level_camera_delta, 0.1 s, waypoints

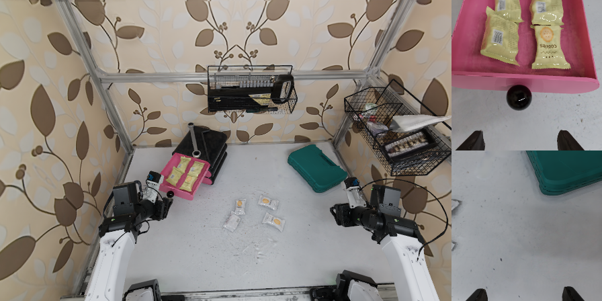R 401 689 378, -8 76 64, 99 0 12, 55. L -228 677 411, 27 64 72, 95 -3 -32, 56. Camera 870, 0 72 69, 100 0 0

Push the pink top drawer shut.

R500500500500500499501 L498507504510505502501
